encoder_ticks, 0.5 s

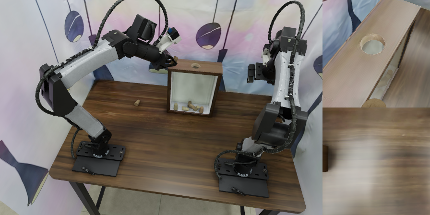R joints -11 66 82 -80 -6 -10, 236 -319 273, 45 1 -89, 2 -100 -1, 91. L joints -41 70 78 -45 15 12, 239 24 325, 42 -70 -57, -87 -50 -2, 19. Camera -491 -33 860, 67 9 -73, 14 -99 0
1925,2801,2983,1138,1985,1929,91,1578,2847,2940,1540,2215,2183,19

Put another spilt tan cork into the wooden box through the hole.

1925,2801,2983,1138,1985,1929,92,1551,2910,2949,1645,2190,2133,0
